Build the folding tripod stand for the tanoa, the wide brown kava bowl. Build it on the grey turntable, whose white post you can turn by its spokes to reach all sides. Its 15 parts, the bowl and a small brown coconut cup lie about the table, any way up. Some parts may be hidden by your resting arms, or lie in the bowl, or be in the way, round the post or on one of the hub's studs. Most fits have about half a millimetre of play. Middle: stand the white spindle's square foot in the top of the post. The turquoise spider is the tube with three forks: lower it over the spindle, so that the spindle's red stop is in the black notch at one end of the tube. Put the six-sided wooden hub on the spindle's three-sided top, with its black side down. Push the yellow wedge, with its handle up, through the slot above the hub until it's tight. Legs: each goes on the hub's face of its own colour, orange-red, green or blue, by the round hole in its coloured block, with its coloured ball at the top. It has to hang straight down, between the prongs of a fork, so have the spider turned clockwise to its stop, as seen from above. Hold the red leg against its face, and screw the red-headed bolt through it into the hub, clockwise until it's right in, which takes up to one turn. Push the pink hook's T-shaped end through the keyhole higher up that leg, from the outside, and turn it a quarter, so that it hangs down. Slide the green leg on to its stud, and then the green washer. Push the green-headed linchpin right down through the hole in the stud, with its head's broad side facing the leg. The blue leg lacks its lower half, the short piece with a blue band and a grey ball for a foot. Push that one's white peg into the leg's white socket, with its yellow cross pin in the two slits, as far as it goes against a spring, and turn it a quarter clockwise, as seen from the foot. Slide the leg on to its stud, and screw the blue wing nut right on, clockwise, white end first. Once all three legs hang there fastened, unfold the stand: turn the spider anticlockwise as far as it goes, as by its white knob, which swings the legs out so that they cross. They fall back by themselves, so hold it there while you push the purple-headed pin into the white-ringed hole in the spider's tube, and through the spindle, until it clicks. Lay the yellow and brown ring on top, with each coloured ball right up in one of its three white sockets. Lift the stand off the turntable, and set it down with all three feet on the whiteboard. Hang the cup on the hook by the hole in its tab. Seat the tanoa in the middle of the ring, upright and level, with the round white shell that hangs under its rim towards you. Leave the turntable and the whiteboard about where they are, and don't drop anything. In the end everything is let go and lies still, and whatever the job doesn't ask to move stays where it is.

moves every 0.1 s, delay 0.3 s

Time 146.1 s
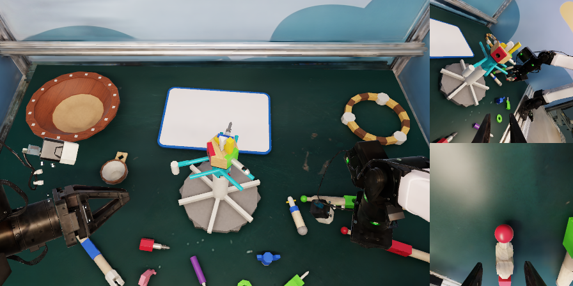C557 R584669300524597494532498595043 L466618301586524545547429448023

R503511500
R502510500
R502508500
R501505501
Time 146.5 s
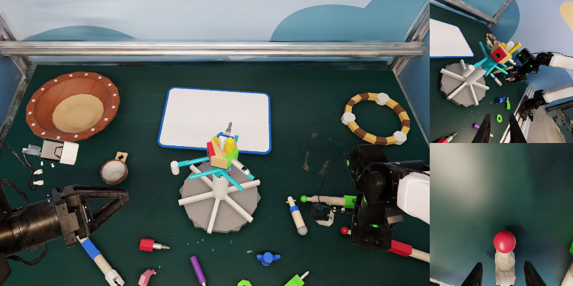C557 R585671300524597493532499595043 L466618301586524545547429448023

R501504501
R501504500
R501504500
R501504500
